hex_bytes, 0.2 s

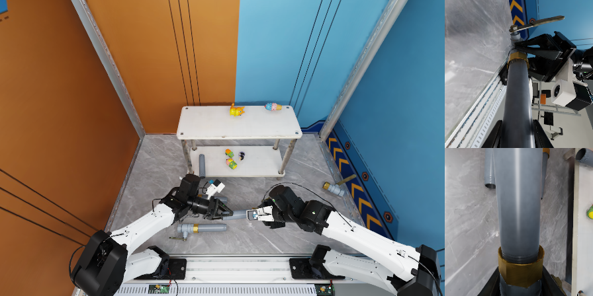R 148 744 296, -46 81 36, -6 -43 90, 41. L 17 712 276, 94 29 -18, 26 -95 -18, 33. Camera 893, -1 76 65, 100 1 0

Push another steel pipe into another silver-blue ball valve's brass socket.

7E57F98019A37F986BFFF8008018008957FC9A6FFF
